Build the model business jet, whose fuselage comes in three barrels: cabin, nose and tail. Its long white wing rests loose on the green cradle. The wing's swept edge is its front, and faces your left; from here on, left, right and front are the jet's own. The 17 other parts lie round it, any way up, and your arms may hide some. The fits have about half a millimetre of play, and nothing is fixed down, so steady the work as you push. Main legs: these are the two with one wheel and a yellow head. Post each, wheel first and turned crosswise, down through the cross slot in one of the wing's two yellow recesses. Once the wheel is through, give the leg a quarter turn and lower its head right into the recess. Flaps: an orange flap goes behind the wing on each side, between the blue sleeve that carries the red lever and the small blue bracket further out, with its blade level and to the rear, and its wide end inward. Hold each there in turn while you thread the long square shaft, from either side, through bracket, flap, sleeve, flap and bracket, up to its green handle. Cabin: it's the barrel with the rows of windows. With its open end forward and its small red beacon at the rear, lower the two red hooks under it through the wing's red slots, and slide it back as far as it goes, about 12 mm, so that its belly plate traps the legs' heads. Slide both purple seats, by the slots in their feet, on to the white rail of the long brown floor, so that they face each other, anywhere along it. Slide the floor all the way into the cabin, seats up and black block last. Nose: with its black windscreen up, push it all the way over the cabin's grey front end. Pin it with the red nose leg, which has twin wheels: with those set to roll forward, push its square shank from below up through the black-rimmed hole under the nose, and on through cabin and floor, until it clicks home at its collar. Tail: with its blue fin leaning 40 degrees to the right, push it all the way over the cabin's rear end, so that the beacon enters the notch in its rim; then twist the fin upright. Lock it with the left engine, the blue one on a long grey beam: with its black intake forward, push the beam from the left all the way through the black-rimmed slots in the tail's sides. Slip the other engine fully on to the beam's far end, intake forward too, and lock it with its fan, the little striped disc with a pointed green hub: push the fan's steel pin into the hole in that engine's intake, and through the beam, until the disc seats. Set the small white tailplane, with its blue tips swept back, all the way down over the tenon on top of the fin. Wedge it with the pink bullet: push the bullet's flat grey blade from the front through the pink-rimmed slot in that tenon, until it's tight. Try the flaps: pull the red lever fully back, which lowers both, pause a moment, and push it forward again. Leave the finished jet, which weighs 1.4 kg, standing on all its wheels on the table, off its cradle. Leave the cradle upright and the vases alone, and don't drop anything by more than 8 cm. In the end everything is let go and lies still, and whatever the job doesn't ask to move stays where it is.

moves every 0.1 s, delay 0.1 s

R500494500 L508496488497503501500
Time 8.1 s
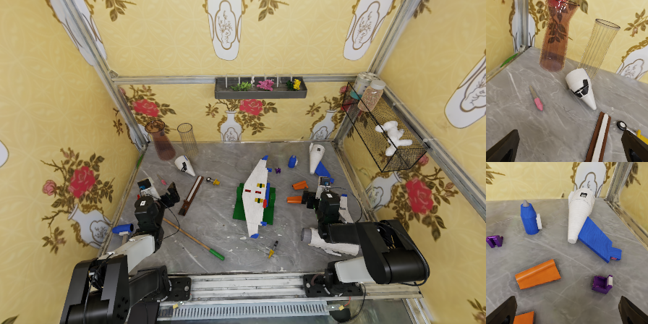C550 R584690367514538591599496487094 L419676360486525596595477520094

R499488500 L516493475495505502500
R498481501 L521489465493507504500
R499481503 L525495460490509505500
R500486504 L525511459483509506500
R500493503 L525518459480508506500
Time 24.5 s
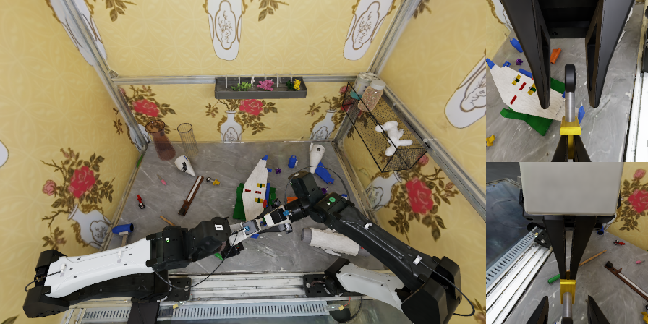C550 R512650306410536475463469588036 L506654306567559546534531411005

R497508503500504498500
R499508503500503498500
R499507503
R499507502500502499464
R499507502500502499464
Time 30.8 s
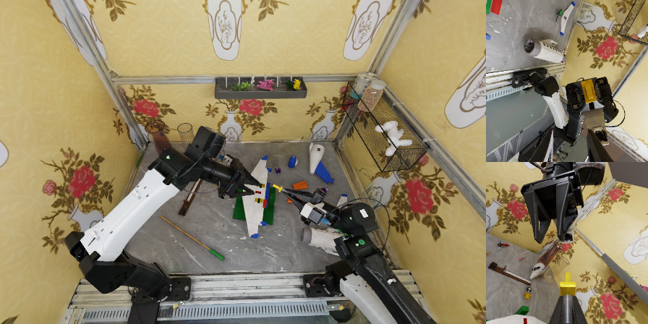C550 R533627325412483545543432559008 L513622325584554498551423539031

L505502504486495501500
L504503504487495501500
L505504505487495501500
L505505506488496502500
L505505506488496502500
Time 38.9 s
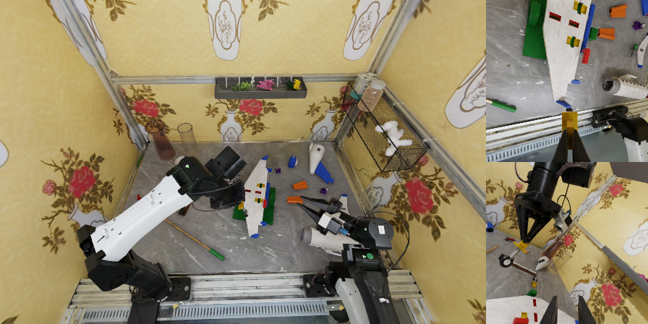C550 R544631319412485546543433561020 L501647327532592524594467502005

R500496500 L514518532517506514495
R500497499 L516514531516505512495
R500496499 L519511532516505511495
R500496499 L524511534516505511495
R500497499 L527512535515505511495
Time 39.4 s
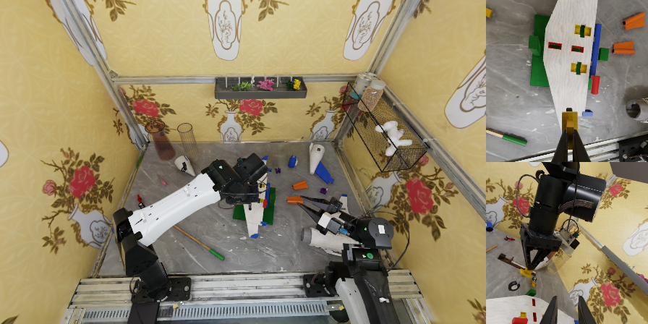C550 R544630320412485546543432560020 L509657338518592536598484492005

L524510533514505510495
L520506529513504509495
L515503524512504508495
L511498518511503506495
L506500513509502505495
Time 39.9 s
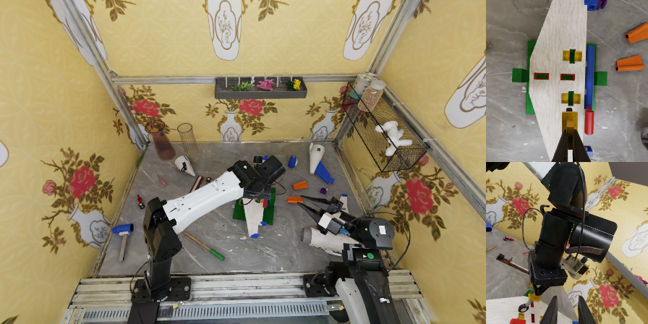C550 R544630319412485545543432559020 L517664347511589544599495486005

L503502510507502504495
L502504508506501503495
L501507506504501503495
L500510505503501504495
L500510504503501504495
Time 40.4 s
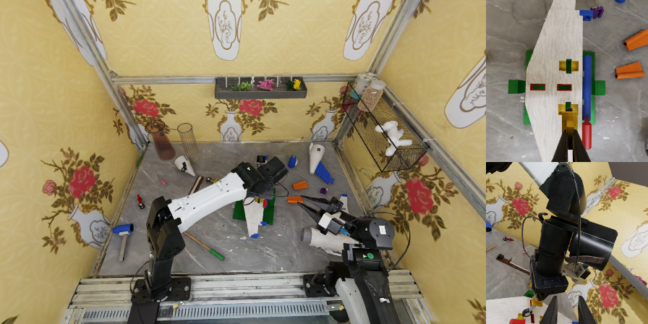C550 R544630319412485545543432559020 L518666349511587548599496485005

L500511504503501504495
L499510503503501504495
L499507503503501504495
L499504503503501504495
L498502502502501504495
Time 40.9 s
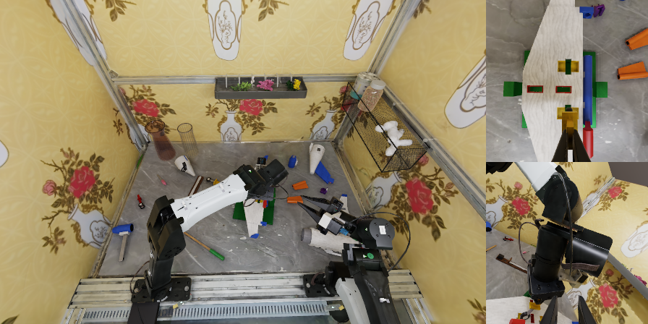C550 R544630319412485546543432559020 L519668350511587548599496484005

L498502502502501504495
L498502501502501504495
L498501501502500503495
L498500501
L498500501
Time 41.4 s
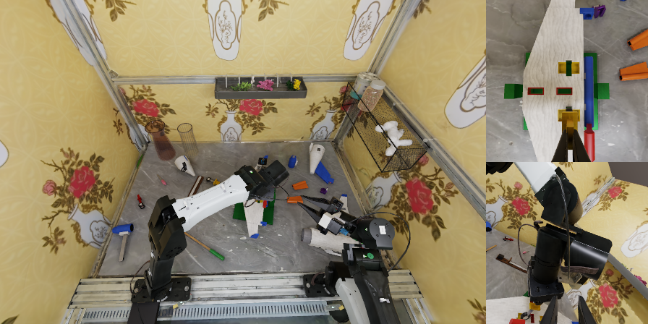C550 R544630319412485546543432559020 L519669350509586550599499484005

hold
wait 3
L500503498499501501495
L501505497
L500505497
L500504497
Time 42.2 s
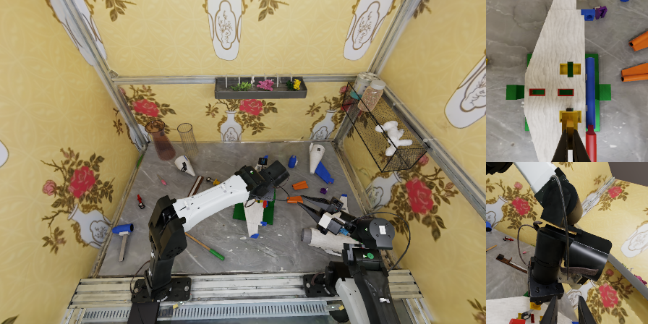C550 R544630319412485546543432559020 L519669350508586550599500483005

L500503498
L501502498
L501502498
L501502498
L501502498
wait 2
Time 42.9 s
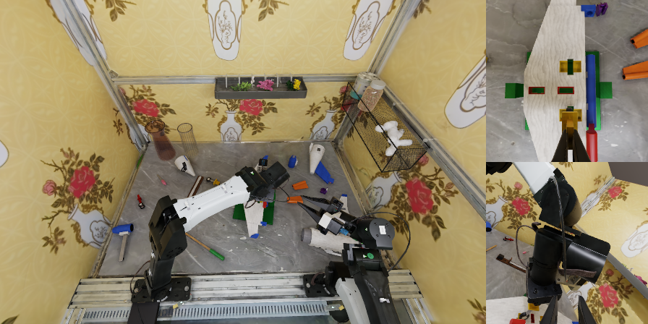C550 R544630319412485546543432559020 L519670350508586550599501483005

hold
hold
hold
L501499500
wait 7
L502499500
L503498500499500500495
L503498500
L502498500
L500497499
L499497499
L499497499
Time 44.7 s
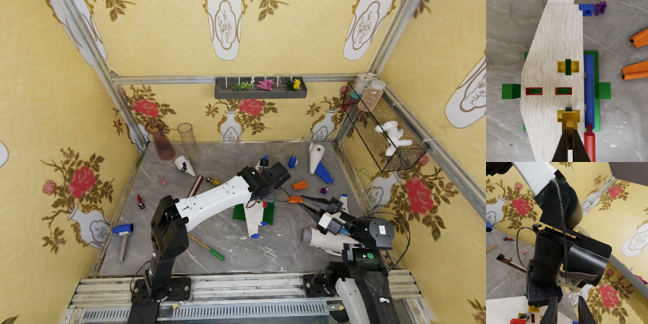C550 R544630319412485545543432559020 L520670350508587549598501483005

L499498499
hold
hold
hold
hold
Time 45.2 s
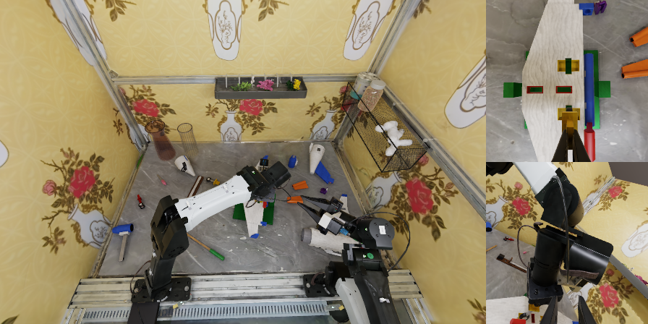C550 R544630319412485545543432559020 L519670350507587549598501483005

L500503501
L500508501
L500512501
L500516501
L499521501
L500522503
L499517502
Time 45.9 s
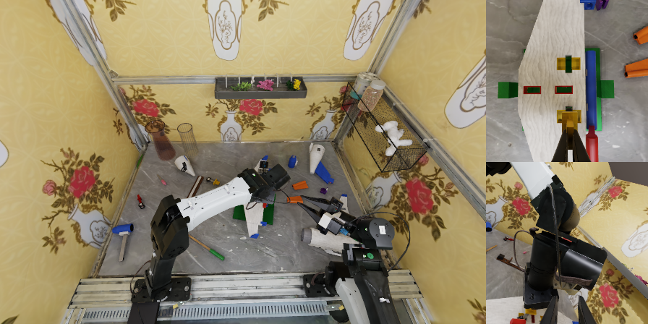C550 R544630319412485545543432559020 L519675350507587549598502483005

L499515502
L500515502
L499516502
L500512502
L500508502501506498495
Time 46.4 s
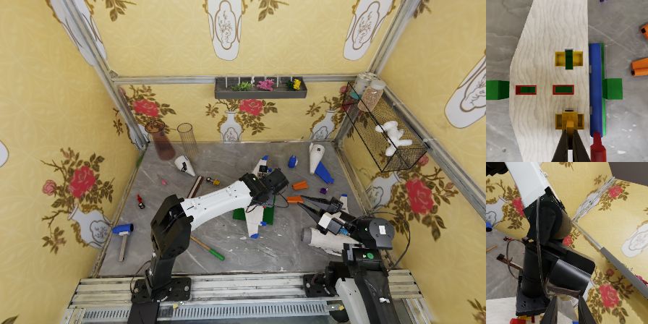C550 R544630319412485545543432559020 L519680350507587548598502482005

L500504502501513498495
L500502501501519499495
L500494503502522497495
L501494503501523498495
L501494502501524498495
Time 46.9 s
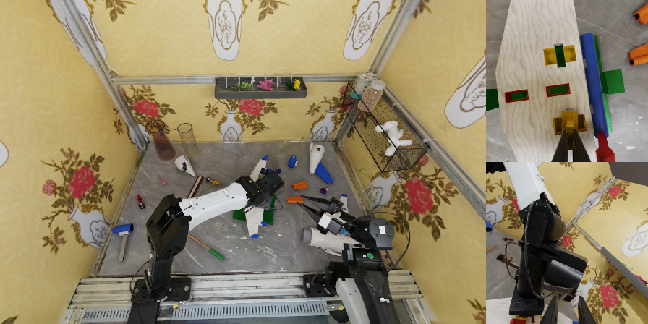C550 R544630319412485545543432559020 L519682349515588545594502465005

L501494502501525498495
L500494500502526498495
L500494500502526497495
L500494499502526498495
L500494499502526498495
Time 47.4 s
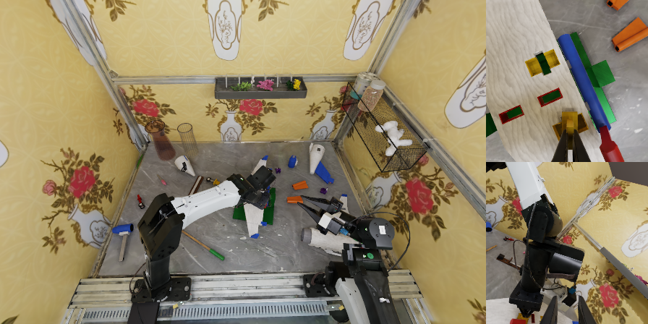C550 R544630319412485545543432559020 L519682350527588539580501441005

L500494499502526498495
L500494498502526498495
L500494497501526497495
L499494497501527497495
L499494497501527497495
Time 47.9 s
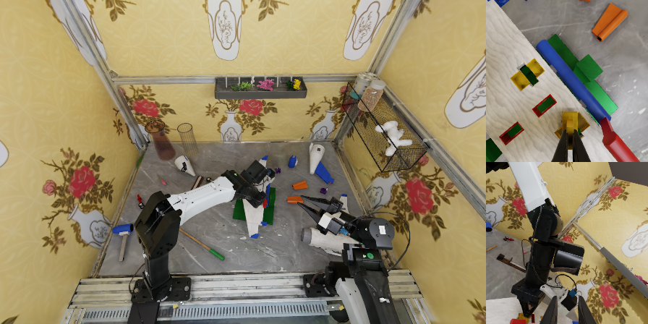C550 R544630319412485545543432559020 L519682351537588529561500420005

L499494497501527498495
L500494497502526498495
L500495498501526498495
L501497498501526498495
L501500499500526499495
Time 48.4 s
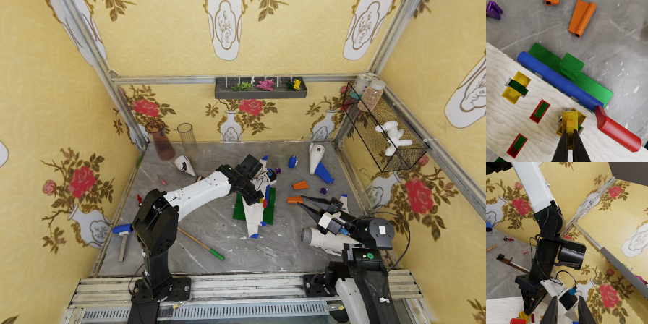C550 R544630319412485545543432559020 L518680351545587518535501406005

L501501497500526499495
L500500497500526499495
L500500496499527498495
L500500496499527498495
L499500495498527498495
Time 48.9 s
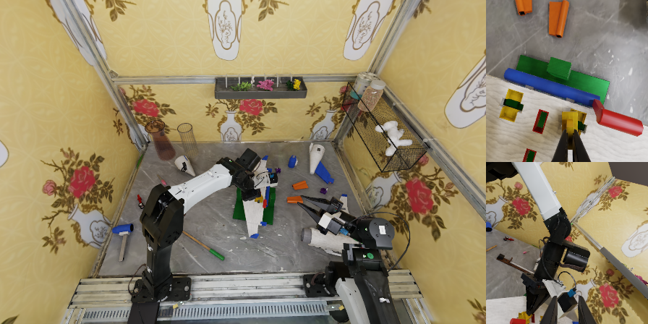C550 R544630319412485545543432559020 L519681352547588505507502400005

L499502493498524498495
L499504493498521498495
L499504492498515498495
L499502494497510498495
L499500495497506497495
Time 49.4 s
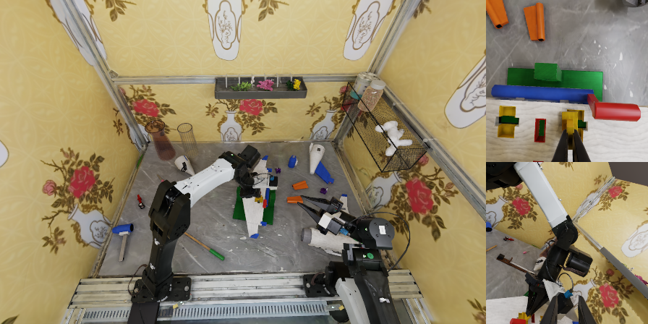C550 R544630319412485545543432559020 L518682352546588495486501401005

L500499497497504497495
L500499498498502497495
L500499498498502497495
L500500499498501497495
hold
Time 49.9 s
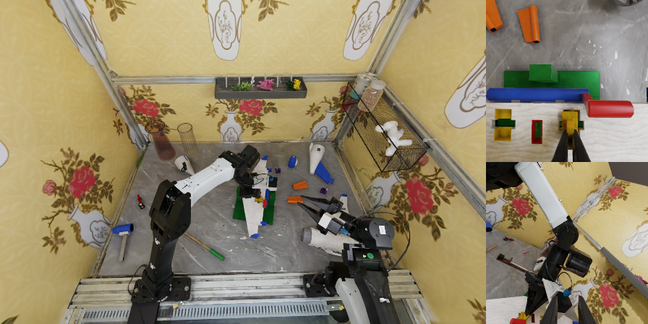C550 R544630319412485545543432559020 L518681351548587492483501401005

L500501498
L500501498
L500502498
L500501498
hold
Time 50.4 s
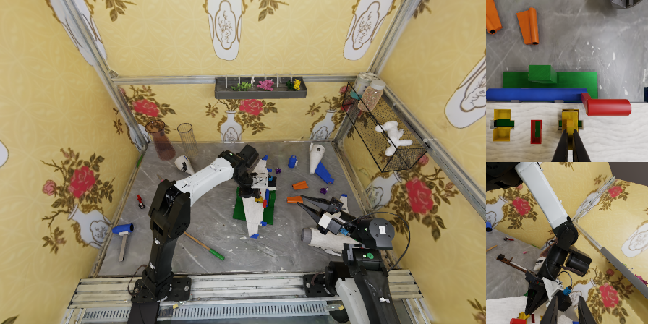C550 R544630319412485545543432559020 L518682351549587491483499401005

L502499499
L503498499501501500495
L503498499
L502498499
L502498500
L502498500
L501498500
L501498500
L501498501
L501498501
L501498501
L501498501
L501498501
L501498501
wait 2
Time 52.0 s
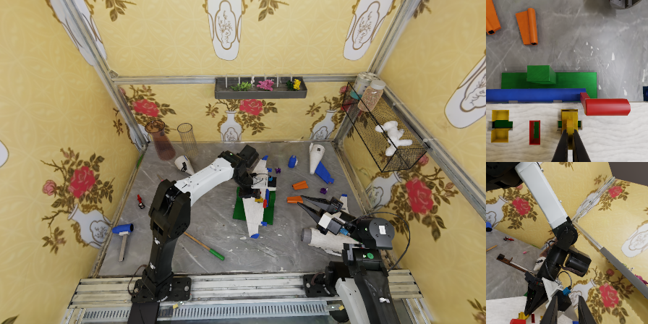C550 R544630319412485545543432559020 L518682351549587491483499402005

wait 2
L500503500
L501505500
L500508500
L500510500
L500510500
L500510500
L500509499
L500508499
L500506499
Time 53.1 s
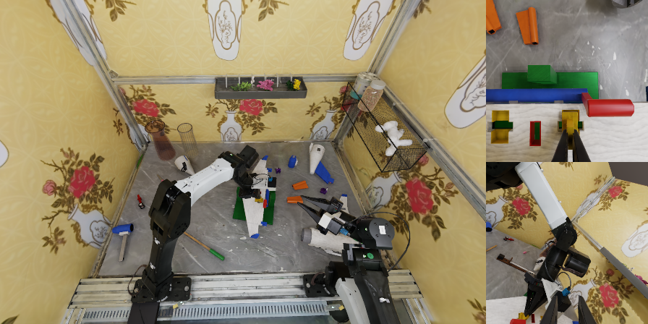C550 R544630319412485545543432559020 L518683351549587491483500402005

L500504500
L500503500
hold
hold
hold
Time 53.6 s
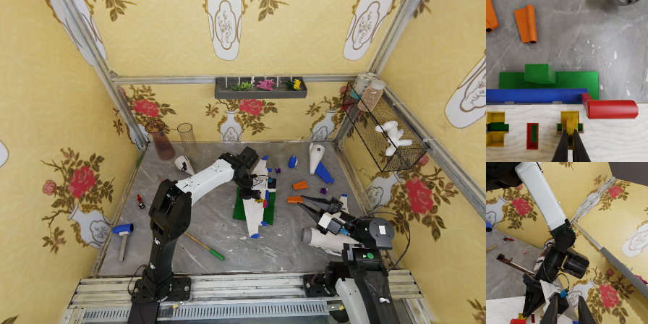C550 R544630319412485545543432559020 L518684351549587491483500402005

hold
L500500500500499500518
L500500500500499500518
R498485500499500500524 L500500500500499501514
R497470501499500500524 L498500499
R497455502500500500513 L497500499
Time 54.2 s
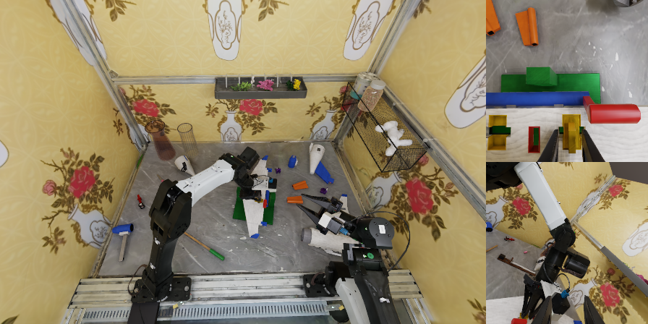C550 R544628320412486545542433561043 L519684351550586492482501402021

R497460501 L497500499
R489484511496502498500 L492493501
R480506520491504496500 L488486502
R475515529488505494500 L485478504
R477521535488509493500 L481469506501497499500
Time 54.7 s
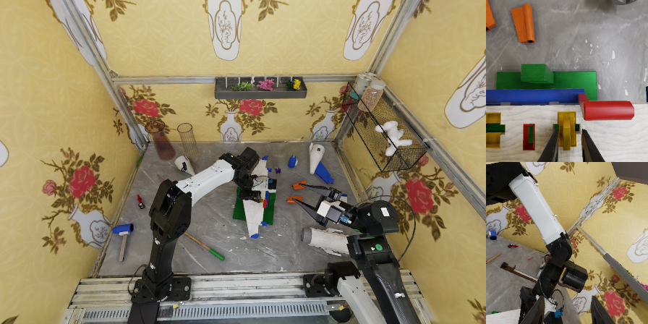C550 R537622322409492542537437568043 L518683350548587490483498402021

R480522537489511493500 L476463507502495499500
R480520534491511493500 L472458505502493499500
R488507524497509495500 L479459503503495498500
R487503523498508496500 L478455503504493497500
R485502524498507496500 L473454504503490498500
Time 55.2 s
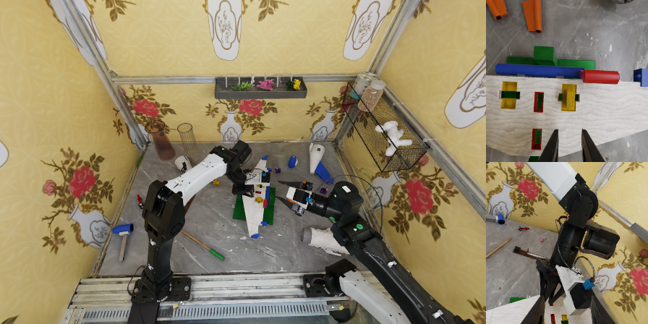C550 R528637334413511549537448577043 L511675352548588493489498401021

R478505526497505496500 L467452505503488498500
R483501522499505498500 L472458505503489499500
R483501523498505498500 L471459504503489498500
R481497523498505499500 L469461502502487499500
R475498526497504499500 L463459503502485499500
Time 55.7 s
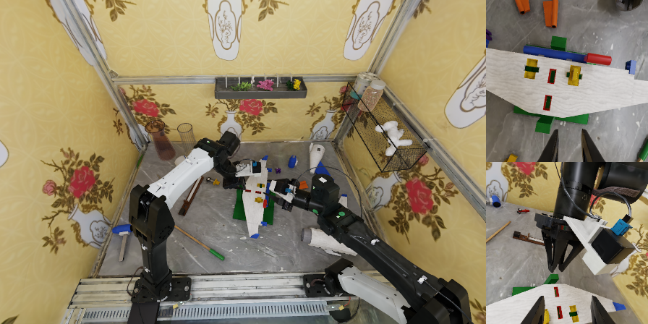C550 R521647342417526550536455582043 L501664353549587499502498400021

R480495521499504500500 L469463503503488499500
R480497522498504501500 L468465503503487499500
R477496524498504501500 L465468502503486499500
R471499529496504500500 L459469503503484499500
R477496523498503501500 L466473502503487499500
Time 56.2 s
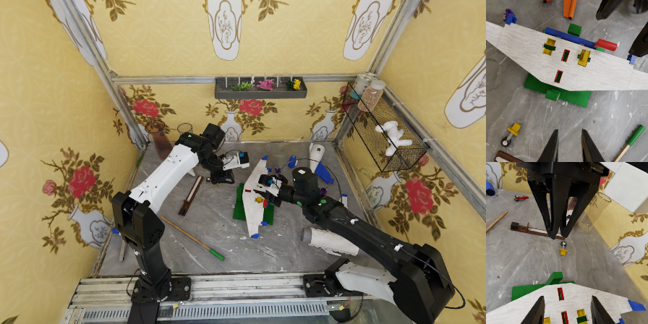C550 R513656350422539549536463586043 L489655356548587509519499402021

R477496523497503501500 L466479500502487499500
R476498524496503501500 L465486499501486500500
R469503528494503499500 L459489501500484500500
R476503521495503499500 L466488501501486500500
R476506520494503499500 L467490501502487500500
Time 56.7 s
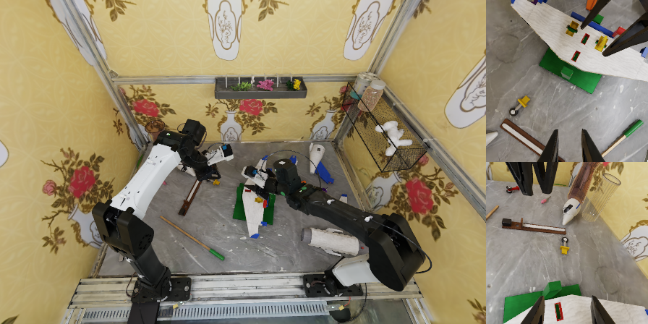C550 R504663359426548548538471588043 L476651357546587517537499407021

R475507522493503499500 L466494500502486500500
R470510527492503498500 L460497501503484500500
R475508521494502499500 L467494504504487499500
R476510519493502498500 L481491504505492499500
R474510520492502498500 L493490504506496499500
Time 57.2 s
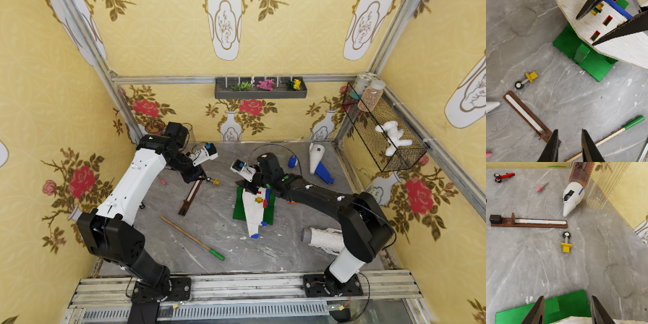C550 R497671367431557544540479589043 L464652357542588522551498414021

R468513526491503497500 L497491502505498499500
R475511519493502498500 L497491501505499499500
R476514517491502497500 L497490501505499499500
R475516518490502497500 L497490501505499499500
R469517524490503497500 L497491500504499500500
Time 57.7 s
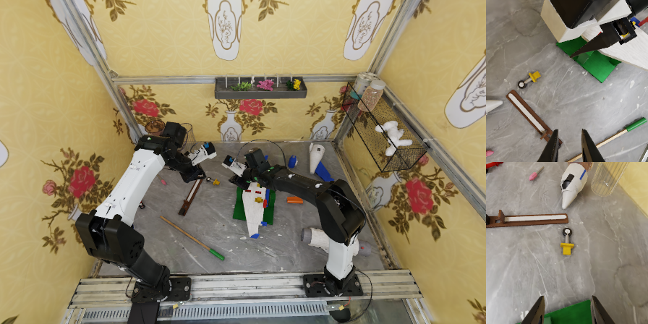C550 R488678376436566539542488590043 L464651357543587524551499414021

R475515516492502497500 L497494501
R478522512491502496500 L498498501
R478524512491502497500 L498501502
R475526517491502497500 L499501501
R480523512493501498500
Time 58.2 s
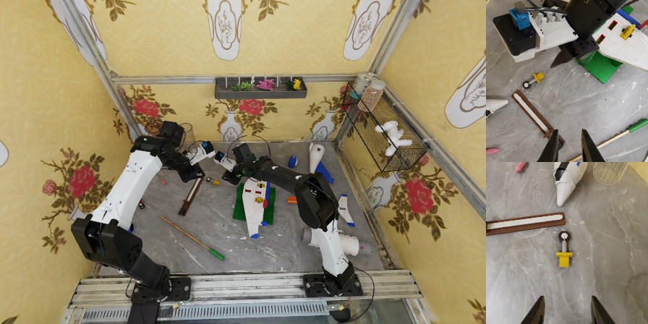C550 R479687384440573533545496589043 L464650357542587527552501415021

R487524504495500498500
R491520499
R490517500
R490517501
R490517501
